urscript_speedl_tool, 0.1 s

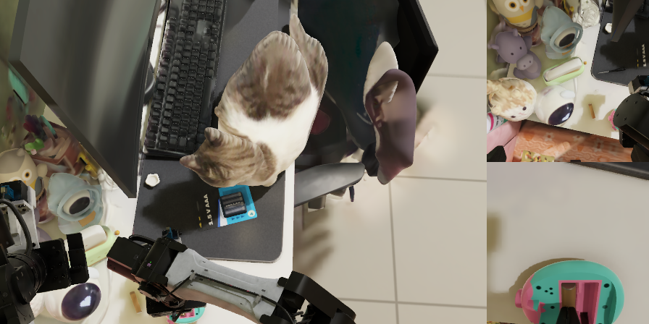R -116 1062 227, 1 100 -1, 99 -1 13, 2. L -286 794 237, -7 88 47, 99 -2 17, 95. Camera 1101, 0 90 44, 100 0 0

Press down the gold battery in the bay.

speedl(in_tool([-0.004, 0.002, -0.018, 0.00, 0.00, 0.00]), a=5) # right
rq_move(251) # right
speedl(in_tool([0.000, 0.000, 0.000, 0.00, 0.00, 0.00]), a=5) # left
rq_move(0) # left
